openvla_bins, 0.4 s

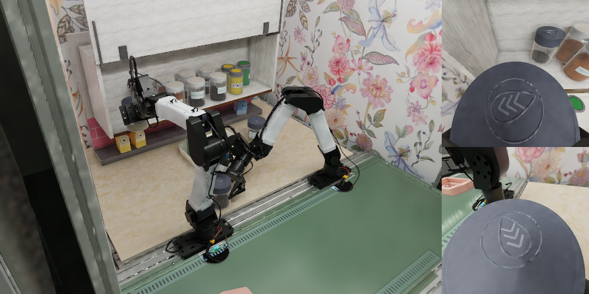R -1 166 1246, -54 75 -37, -79 -31 53, 84. L -311 -123 1235, -47 3 88, 84 -29 46, 85. Camera 866, 0 -84 -54

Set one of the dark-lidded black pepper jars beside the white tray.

129 121 127 129 128 128 181 128 128 128 128 128 128 181
